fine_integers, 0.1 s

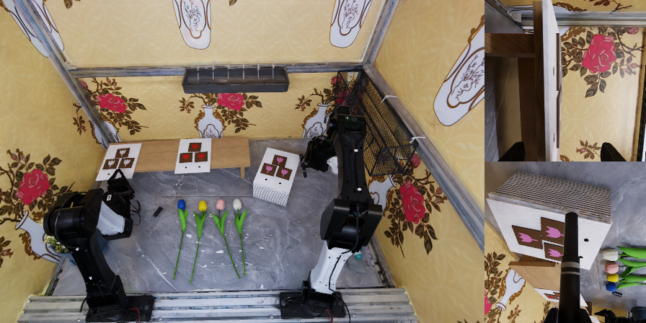R 380 -308 254, 29 35 -89, -94 29 -19, 15. L 448 398 115, 95 31 0, 0 0 100, 60. Camera -132 -97 878, 64 0 -76, -2 -100 -2
37975,-30810,25385,-16311,21265,1462,1467,44808,39845,11541,10458,14404,14362,5981

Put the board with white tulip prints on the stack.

37946,-30805,25394,-16311,21264,1462,0,44702,39542,11064,10632,14540,14255,4368
